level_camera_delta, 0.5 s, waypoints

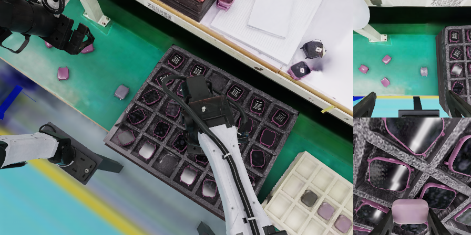R 59 702 121, 0 100 -3, -4 -3 -100, 44. L -235 518 344, 26 88 40, 83 1 -56, 92. Camera 825, 0 97 25, 100 0 0

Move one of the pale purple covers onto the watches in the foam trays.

R493509513501502500496 L500500500
